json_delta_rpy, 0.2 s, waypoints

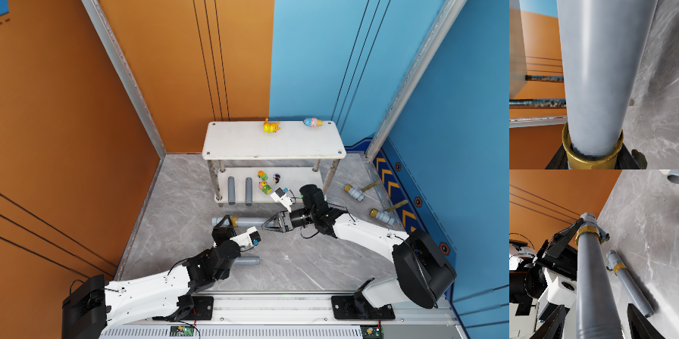R 218 17 188, -10 95 -31, 47 -23 -85, 61. L 240 153 177, 97 -4 -23, -23 -14 -96, 40. Camera -124 53 893, 65 1 -76, 0 -100 -1

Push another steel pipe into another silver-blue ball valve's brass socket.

{"right": {"position": {"x": 11.7, "y": 2.6, "z": 19.3}, "rotation": {"roll": 7.3, "pitch": -6.6, "yaw": -7.7}, "grip": 0.79}, "left": {"rotation": {"roll": -0.2, "pitch": 0.0, "yaw": 0.0}, "grip": 0.00}}
